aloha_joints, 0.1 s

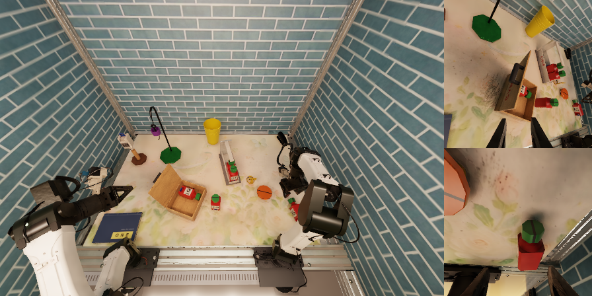R joints -15 98 74 -77 10 -28, 241 -402 98, -23 -11 -97, 24 -97 5, 64. L joints 36 45 61 -78 49 9, 186 284 270, 70 -42 -57, -1 -81 58, 26. Camera -58 -60 801, 64 -1 -77, -1 -100 1
[0.637, 0.782, 1.066, -1.362, 0.856, 0.156, 0.28, -0.270, 1.713, 1.284, -1.336, 0.172, -0.495, 0.67]

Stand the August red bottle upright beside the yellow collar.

[0.637, 0.782, 1.066, -1.362, 0.856, 0.156, 0.27, -0.296, 1.786, 1.312, -1.423, 0.203, -0.533, 0.67]
